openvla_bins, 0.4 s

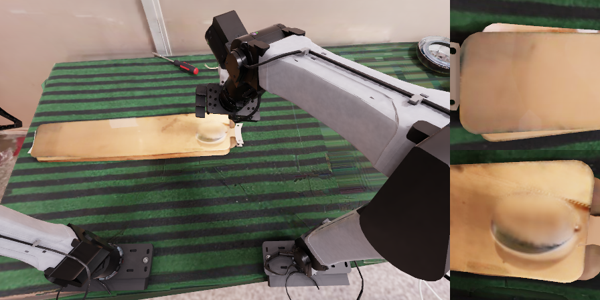R -10 -86 524, -28 21 94, 96 4 27, 95. L -528 -52 500, 21 9 97, 96 -19 -20, 95. Camera 587, 1 -46 -89

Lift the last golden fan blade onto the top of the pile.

128 128 128 128 129 128 255 128 128 128 128 128 128 255
